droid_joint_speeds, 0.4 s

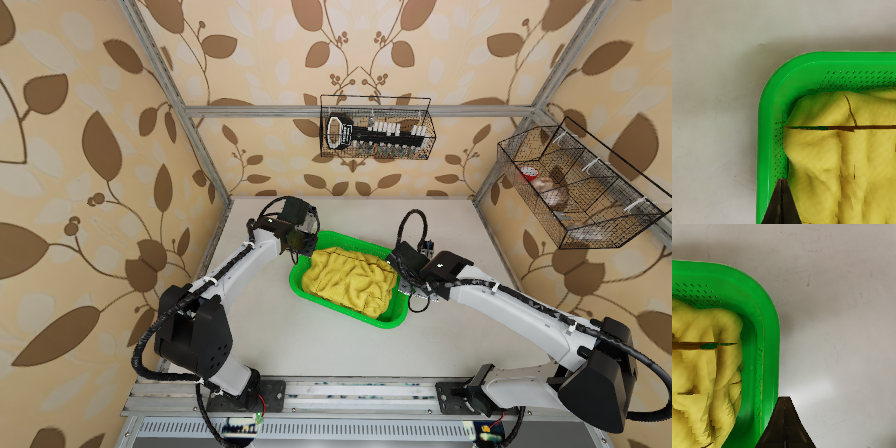R joints 42 84 68 -63 26 58, 261 -168 143, 41 -21 -89, -32 -94 7, 0. L joints -20 95 79 -45 1 1, 388 165 153, 45 -17 -88, -36 -93 0, 0. Camera -46 62 792, 63 1 -77, 1 -100 -1

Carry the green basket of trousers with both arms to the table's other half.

[0.05, 0.05, 0.04, -0.02, 0.01, 0.04, 0.57, 0.06, -0.05, -0.05, 0.01, 0.04, 0.04, 0.56]
